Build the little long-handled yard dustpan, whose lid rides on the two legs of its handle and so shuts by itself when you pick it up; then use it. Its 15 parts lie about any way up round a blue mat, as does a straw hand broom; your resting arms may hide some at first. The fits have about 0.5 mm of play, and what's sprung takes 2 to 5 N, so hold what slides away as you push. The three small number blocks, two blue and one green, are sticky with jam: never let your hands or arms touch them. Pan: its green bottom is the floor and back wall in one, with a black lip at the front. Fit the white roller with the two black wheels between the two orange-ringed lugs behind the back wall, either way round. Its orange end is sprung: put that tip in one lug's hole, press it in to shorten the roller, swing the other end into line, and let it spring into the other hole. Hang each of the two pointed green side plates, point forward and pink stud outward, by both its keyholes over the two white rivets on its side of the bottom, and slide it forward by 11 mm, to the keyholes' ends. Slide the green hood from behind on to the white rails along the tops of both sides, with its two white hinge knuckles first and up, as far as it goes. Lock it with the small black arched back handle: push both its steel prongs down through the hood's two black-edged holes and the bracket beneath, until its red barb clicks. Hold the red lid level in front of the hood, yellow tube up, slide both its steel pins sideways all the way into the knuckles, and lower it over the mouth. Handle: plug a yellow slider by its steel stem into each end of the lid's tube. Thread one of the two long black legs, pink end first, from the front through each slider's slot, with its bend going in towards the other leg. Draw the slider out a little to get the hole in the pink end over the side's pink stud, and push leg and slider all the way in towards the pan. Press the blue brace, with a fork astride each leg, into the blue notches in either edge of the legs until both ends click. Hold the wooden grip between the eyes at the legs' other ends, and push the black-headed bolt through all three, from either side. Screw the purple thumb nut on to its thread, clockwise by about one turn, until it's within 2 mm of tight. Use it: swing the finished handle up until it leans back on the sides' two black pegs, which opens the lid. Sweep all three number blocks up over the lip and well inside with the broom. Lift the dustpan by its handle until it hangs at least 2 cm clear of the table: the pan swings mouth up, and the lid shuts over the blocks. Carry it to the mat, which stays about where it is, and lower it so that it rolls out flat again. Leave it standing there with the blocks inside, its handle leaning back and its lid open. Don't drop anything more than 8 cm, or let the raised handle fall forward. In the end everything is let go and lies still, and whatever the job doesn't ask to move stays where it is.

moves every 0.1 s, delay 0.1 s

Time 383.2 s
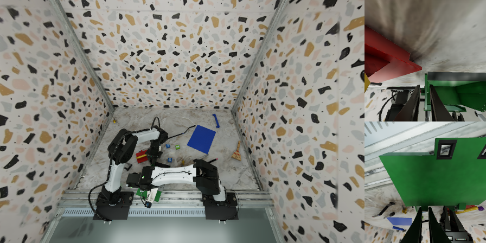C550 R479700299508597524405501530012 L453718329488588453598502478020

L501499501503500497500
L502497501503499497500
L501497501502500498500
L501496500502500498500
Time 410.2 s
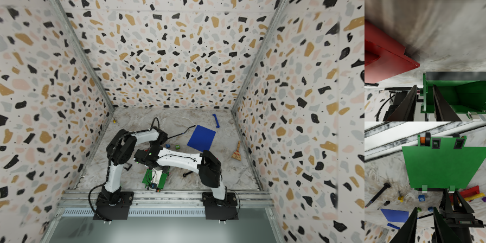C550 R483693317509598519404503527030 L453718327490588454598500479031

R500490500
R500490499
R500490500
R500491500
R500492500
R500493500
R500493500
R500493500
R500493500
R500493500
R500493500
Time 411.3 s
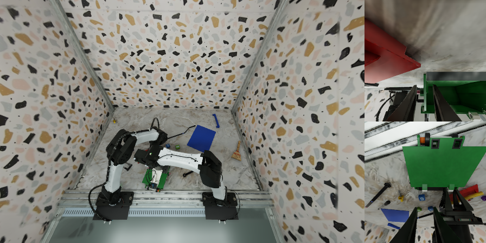C550 R483692317508598519404502527030 L453718327490588453598501480031

R500496500
hold
hold
hold
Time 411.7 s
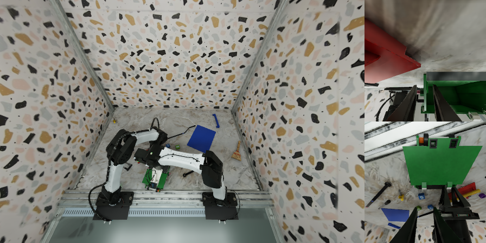C550 R483690317506598520404500528030 L453718327490588453598501480031

L501494503
L502489506
L503484509
L505480512
L504480512
L503481510
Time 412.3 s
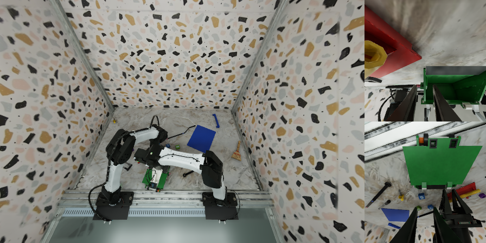C550 R483690317506598520404500528030 L454714330491588454598500480031

L501482509
L501483508
R502500500498503503500 L500490505
R504499501496507506500 L500496502497501502500
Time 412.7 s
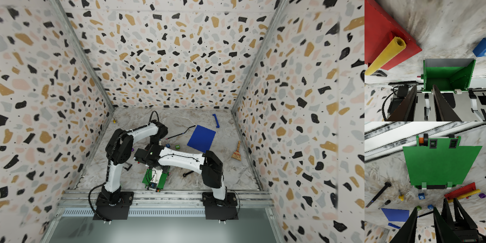C550 R483690317506598520404500528030 L455708333492589456598499480031

R505498501494510509500 L499502499497501502500
R504497501493512512500 L500504500498501502500
R503497502492513513500 L501504502
R501498501492513514500 L501504502
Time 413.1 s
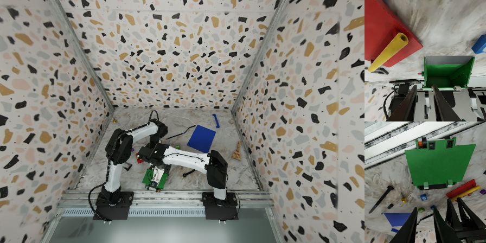C550 R485689316502599516406496534030 L455706333491589455598500480031

R500497500491513515500 L501504501
R500497500491514516500 L502504502
R501495503490516517500 L502504502
R501494505490518518500 L502504502
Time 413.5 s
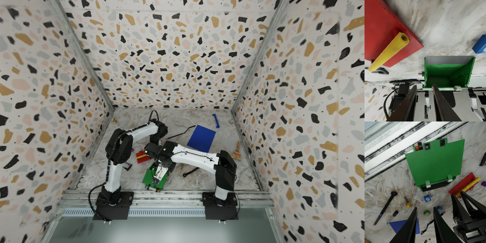C550 R488688315491599508413488549030 L455706333491589455598500480031

R503493509491520518500 L502504502
R504493512491521517500 L502505502
R506492516492522515500 L502504501
R508492519492523514500 L501503500
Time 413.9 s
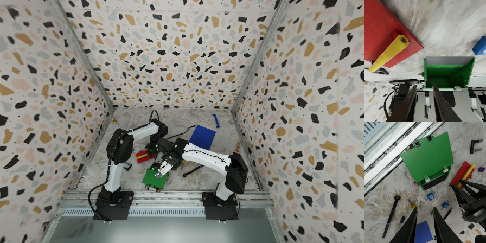C550 R492686317478597505428480566030 L455707333490589455598500480031

R510493520493524513500
R512494520494524512500
R514494521495524511500
R515494523495525511500
